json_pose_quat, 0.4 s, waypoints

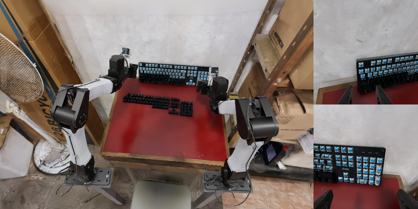R 484 -254 130, 93 7 -35, 6 -100 -4, 94. L 538 146 181, 87 -29 -39, -28 -96 9, 34. Camera -198 -19 881, 57 4 -82, 4 -100 -2
{"right": {"position": [0.484, -0.254, 0.130], "rotation": [0.031, -0.822, -0.014, -0.568], "gripper": 0.094}, "left": {"position": [0.538, 0.146, 0.181], "rotation": [0.115, 0.830, -0.091, 0.539], "gripper": 0.034}}

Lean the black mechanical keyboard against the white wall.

{"right": {"position": [0.471, -0.250, 0.108], "rotation": [0.041, -0.846, -0.021, -0.531], "gripper": 0.095}, "left": {"position": [0.532, 0.148, 0.169], "rotation": [0.116, 0.843, -0.080, 0.519], "gripper": 0.035}}
